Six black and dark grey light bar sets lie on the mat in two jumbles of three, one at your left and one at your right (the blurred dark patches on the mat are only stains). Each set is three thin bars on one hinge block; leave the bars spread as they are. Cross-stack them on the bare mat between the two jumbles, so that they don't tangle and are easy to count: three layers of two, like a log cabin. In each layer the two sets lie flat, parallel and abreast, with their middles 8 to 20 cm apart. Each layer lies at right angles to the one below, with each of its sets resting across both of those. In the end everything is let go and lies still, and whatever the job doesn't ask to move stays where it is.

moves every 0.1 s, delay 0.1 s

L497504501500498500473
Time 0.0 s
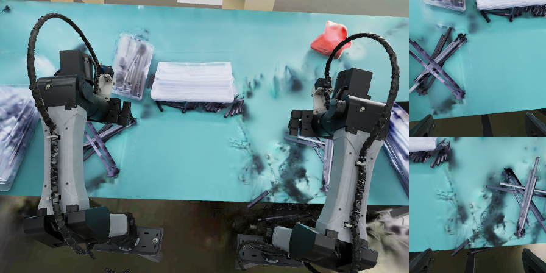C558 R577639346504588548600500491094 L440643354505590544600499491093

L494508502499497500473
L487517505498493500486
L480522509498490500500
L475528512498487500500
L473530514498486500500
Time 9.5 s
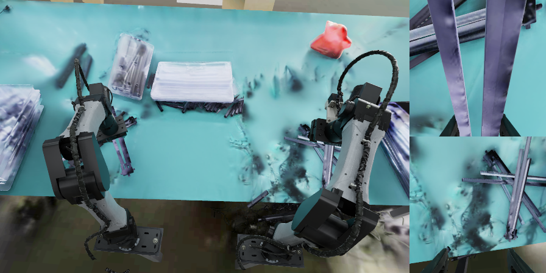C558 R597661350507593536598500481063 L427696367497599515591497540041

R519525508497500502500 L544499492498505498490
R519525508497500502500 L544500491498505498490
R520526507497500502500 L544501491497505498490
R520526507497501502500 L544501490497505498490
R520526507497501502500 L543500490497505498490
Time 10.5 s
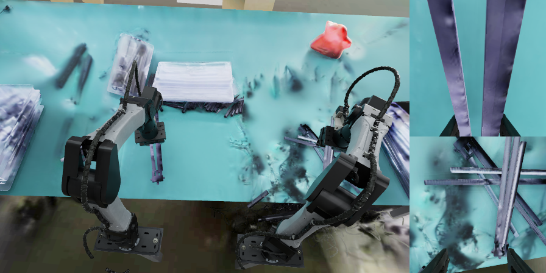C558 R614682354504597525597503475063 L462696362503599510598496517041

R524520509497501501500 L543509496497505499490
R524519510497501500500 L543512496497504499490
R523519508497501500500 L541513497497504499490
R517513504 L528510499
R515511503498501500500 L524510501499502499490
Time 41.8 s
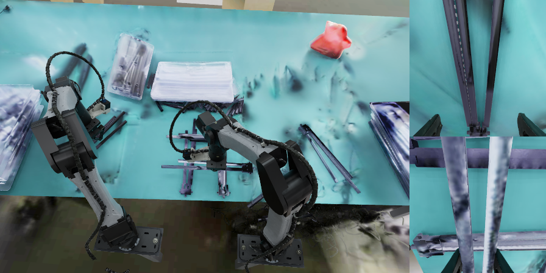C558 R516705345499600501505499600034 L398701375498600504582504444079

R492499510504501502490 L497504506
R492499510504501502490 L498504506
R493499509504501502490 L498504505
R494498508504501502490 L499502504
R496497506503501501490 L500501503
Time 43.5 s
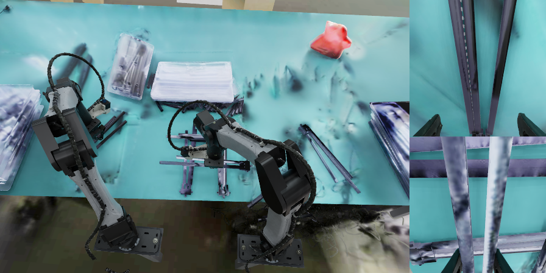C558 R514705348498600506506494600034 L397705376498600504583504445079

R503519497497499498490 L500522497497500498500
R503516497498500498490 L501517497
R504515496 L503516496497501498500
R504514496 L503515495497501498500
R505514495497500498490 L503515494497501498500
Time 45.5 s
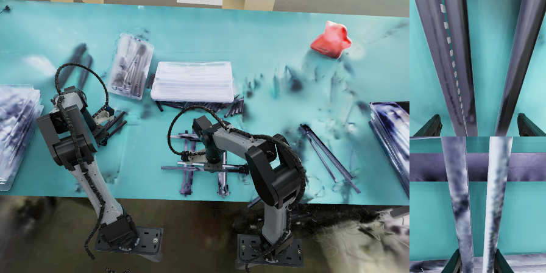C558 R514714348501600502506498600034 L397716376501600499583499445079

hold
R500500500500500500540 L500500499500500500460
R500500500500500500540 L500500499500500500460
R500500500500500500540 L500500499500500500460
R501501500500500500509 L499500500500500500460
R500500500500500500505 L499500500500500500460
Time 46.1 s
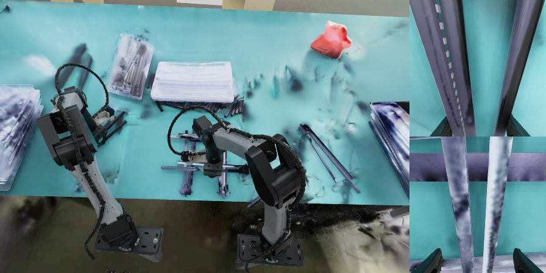C558 R514714348501600502506498600077 L398716376502600499583498445055

L499500500500500500460
hold
R501501500
R500495500501500501500 L499495500501500501490
R500490500 L499491500
R500477500503500503500 L499479500503500502490
R500464500505500504500 L499468500505500503490
R508454503506503504500 L500456500506500504490
R516450505507506505500 L502445501508500504490
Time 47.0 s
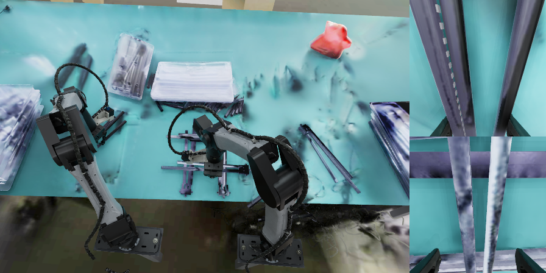C558 R514711347500600503506497600080 L397715376501600500584499445055

R528460508505510503500 L511444501507499504490
R537471510503513502500 L519448500505497503490
R542482509501513501500 L529459499503495501490
R543488507501512501500 L537467498503493501490
R543490505501511501500 L541475496502492501490
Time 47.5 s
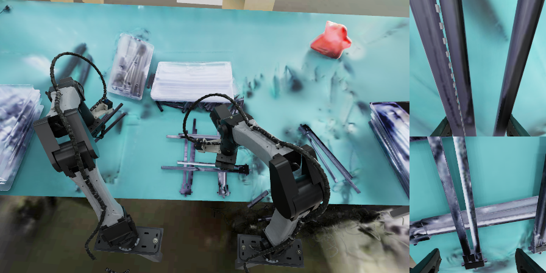C558 R527701351499600508521493598080 L402702375499600504585503447055

R542490505501510501500 L541480494502491501490
R540489506502510501500 L539482495503491501490
R540490506502509501500 L537483496504490502490
R540491506502509501500 L536483498505490502490
R541490506502509502500 L535482501506490503490
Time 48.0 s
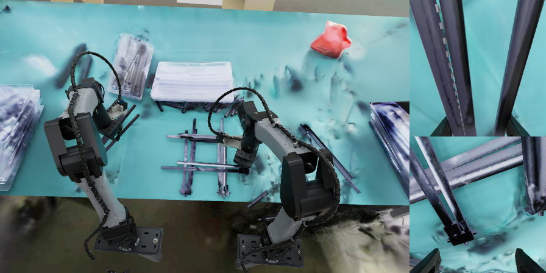C558 R545701353500600507538493592080 L419701371501600501588500453055

R540491506502509502500 L534483502506490503490
R540490507502509502500 L534484501506490503490
R538490507502509502500 L534485500506490503490
R538490509502509502500 L534485500505490503490
R537490511502509502500 L534484501506490503490
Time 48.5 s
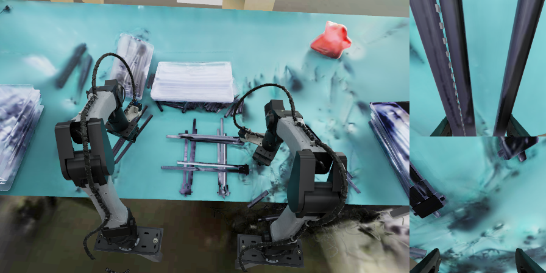C558 R563700355502600507553493585080 L434700368501600501592500460055

R537492513502508502500 L534485501506489503490
R538494512501509502500 L534485499506489503490
R538495511501509502500 L533485499506489503490
R539494511501509502500 L533486499506489502490
R538493511501509502500 L533486500506489502490
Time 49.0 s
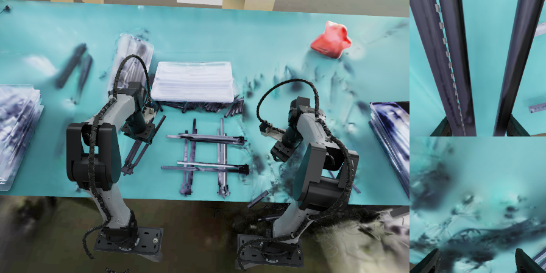C558 R581700358503600507565493575080 L449700366500600501594500467055

R538493511501509502500 L533487500506489502490
R538494511501509502500 L534487500506490502490
R538495510501509502500 L534489499506490502490
R538496510501510502500 L534489499506489502490
R539496510501510502500 L533491500506489502490
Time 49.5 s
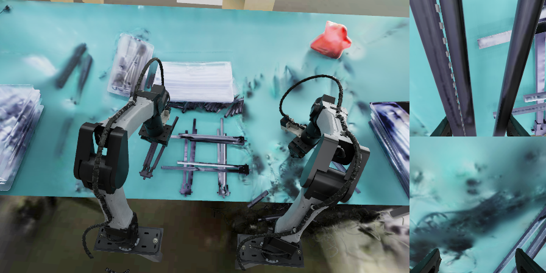C558 R598700361504600507576492564080 L464700364500600501597501474055

R539496510501510502500 L533492500506489502490
R539496510501510502500 L533494501506489502490
R537497508501510502500 L532496502506489502490
R524497505501507502500 L522496505505491502490
R520497504501507502500 L519496507506491502490
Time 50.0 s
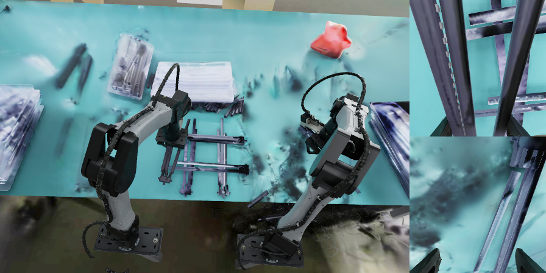C558 R616701364505600507584492553080 L478701360499600502598501482055

R517497505500508502500 L518495509506492502490
R519497507501508502500 L518494509507493502490
R516498505501508502500 L517494509506494501490
R513498501501507502500 L513494509506495501490
R510497502501506502500 L511493510506495501490
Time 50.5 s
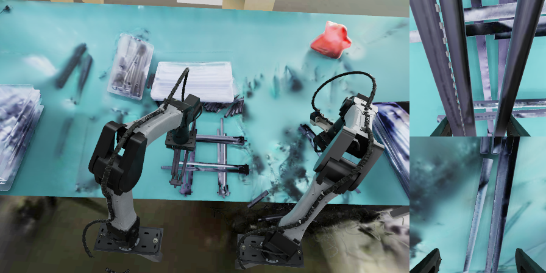C558 R623702366505600506588492546080 L485703359498600503599502489055

R510496503501505502500 L510493510506496501490
R510497504501505502500 L511493509506496502490
R509497503501505502500 L510493509506497502490
R508498502501505502500 L510493509506497502490
R507497502501505502500 L509493509506497501490
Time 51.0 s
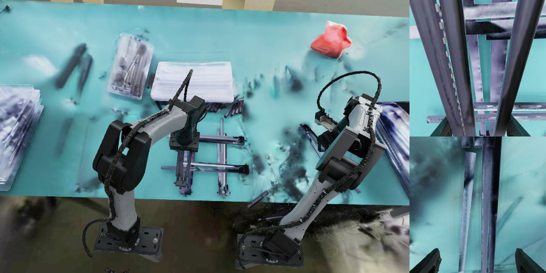C558 R627702366505600506590493542080 L488704358498600502600502492055

R505497502501504502500 L506492509506498501490
R503496502501503502500 L504492509506498501490
R501496501501503502500 L503492509506499502490
R501496501 L503492509506499502490
R501496501 L503492508505499502490
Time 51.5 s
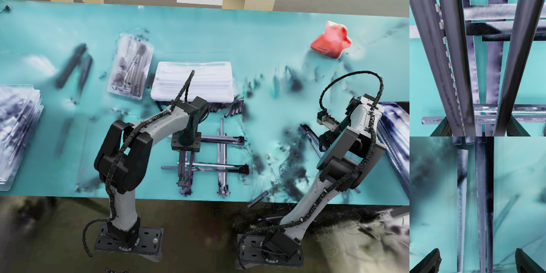C558 R628703366505600506591493540080 L489704358498600503600502494055

R501496501 L502492508505499502490
R501496501 L502492508505500501490
R500498501 L501494506503500501490
L500496503
L500497502
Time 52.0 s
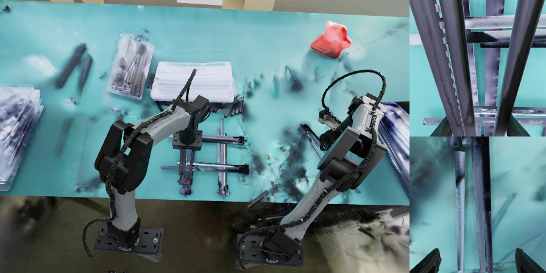C558 R629701367504600507592494538080 L490703360496600507600504495055

hold
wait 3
R500508500499499500500 L500505499
R500516500498499501500 L500510499498500500490
R500524500497499502500 L500515498
R500526500497499502500 L500519497497500501490
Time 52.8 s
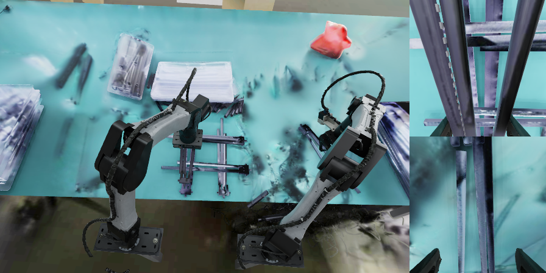C558 R629704366503600505592496538080 L490702361496600508600504495055

R500523500 L499521496496500501490
R501516501499500500500 L498519495496500501490
R500513501 L498517495496500501490
R500513501499500500500 L498515494497500501490
R500514500 L498515494496501501490
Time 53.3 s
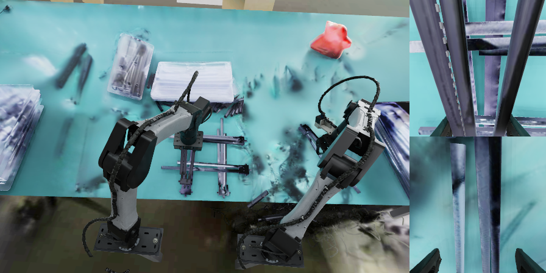C558 R629710367500600502593499538080 L490706362496600507600505495055

R499514500498499501500 L498515494496501501490
R499512499 L498514494496501501490
R499511499 L498513494497500501490
R500508500 L499513494497500501490
R500506501 L498512494497501501490
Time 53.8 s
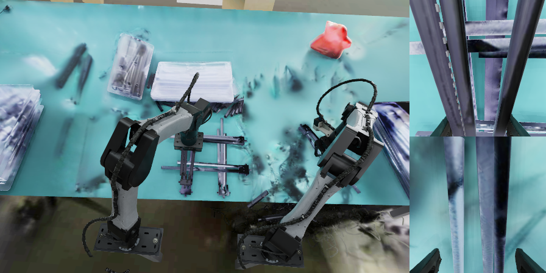C558 R628714366499600500593501538080 L491708362495600506600505495055

R500506501 L498512494496501501490
R500505500 L497510493497500501490
R499505499 L497510493497500501490
R499505499 L497509494497500501490
R499505499 L498508494497500501490
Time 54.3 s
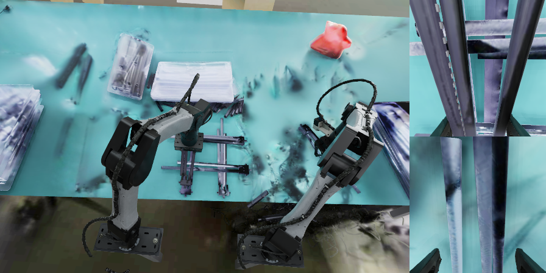C558 R629714367499600501593500538080 L491709362495600506600505495055

R499504499 L498507495
R499503499 L499506496
R500501500 L499503497
hold
hold
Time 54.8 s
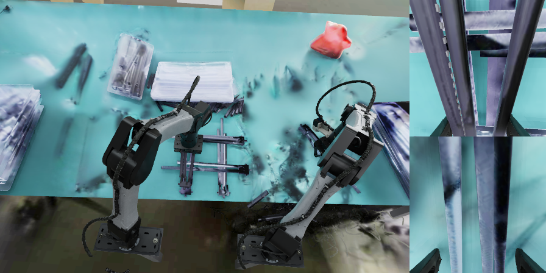C558 R628715366499600501593500538080 L490711361494600504600506494055

hold
R500500500499500500460 L501500500500500499524
R500500500499500500460 L501500499500500499524
R501500500499500500460 L501500500500500499521
R501499499499500500460
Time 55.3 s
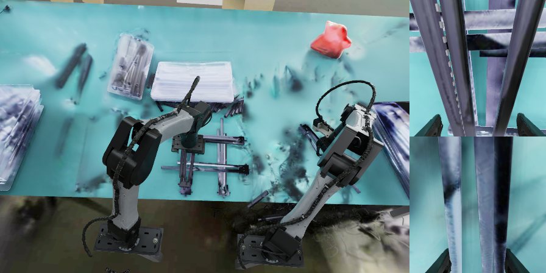C558 R629716366499600501593500538056 L490711360494600504600506494077

R501499499499500500460
R500499499500500500460
R500494499 L500494501
R500489500501500499490 L500489501502500499500
R500475500503500497490 L500475501504501498500
R500461500505500496490 L500462500506501497500
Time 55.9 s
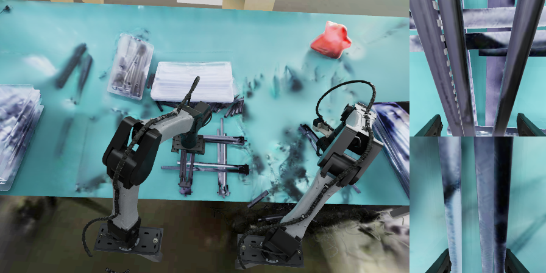C558 R629716366499600501592501538056 L490711360495600504600506494077

R497448500506501496490 L495451499508501497500
R494436501507502495490 L490446498509500497500
R483437502507504495490 L483448497509501498500
R472443503506506496490 L477452495509501499500
R459458502504507498490 L470457494508501501500
